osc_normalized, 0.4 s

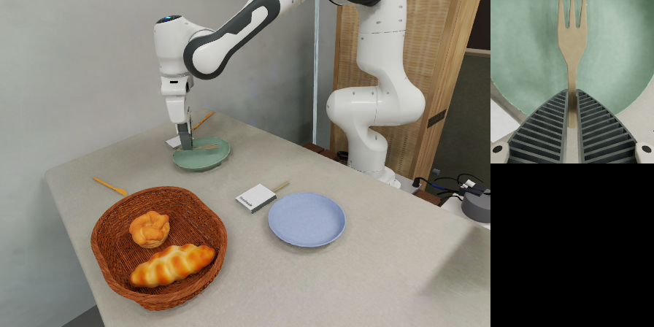R 419 -377 52, 7 -6 -100, 57 82 -1, 9. Camera 745 412 514, -47 -69 -56, -78 62 -11

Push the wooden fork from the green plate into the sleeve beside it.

[-0.002, 0.003, 0.001, 0.013, -0.001, -0.003, 0.90]
